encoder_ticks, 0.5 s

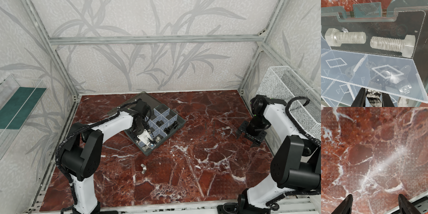R joints -15 91 75 -74 0 30, 266 -373 123, -1 2 -100, -70 -72 0, 59. L joints -29 109 78 -43 -1 113, 366 111 56, 25 -12 -96, -60 76 -25, 19. Camera -120 36 816, 67 -3 -74, -5 -100 0
1882,3086,2896,1205,2043,2389,59,1721,3284,2932,1564,2039,3334,19

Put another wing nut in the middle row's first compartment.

1882,3086,2896,1205,2043,2389,60,1719,3283,2914,1574,2029,3329,0
